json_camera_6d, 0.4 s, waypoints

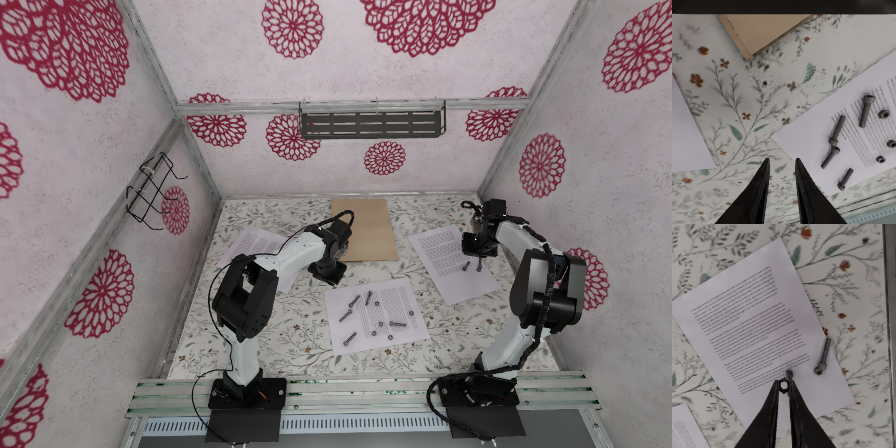R 452 94 948, 4 36 93, 98 16 -11, 12. L -20 180 893, 8 58 81, 88 34 -33, 27. Camera 880, -1 -63 -77
{"right": {"position": [0.452, 0.094, 0.948], "rotation": [0.187, -0.917, 0.351, 0.981, 0.159, -0.108], "gripper": 0.012}, "left": {"position": [-0.020, 0.180, 0.893], "rotation": [0.464, -0.740, 0.487, 0.882, 0.337, -0.328], "gripper": 0.027}}

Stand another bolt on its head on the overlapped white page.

{"right": {"position": [0.450, 0.092, 0.948], "rotation": [0.185, -0.920, 0.346, 0.982, 0.159, -0.103], "gripper": 0.000}, "left": {"position": [0.062, 0.217, 0.893], "rotation": [0.625, -0.433, 0.650, 0.769, 0.484, -0.417], "gripper": 0.028}}
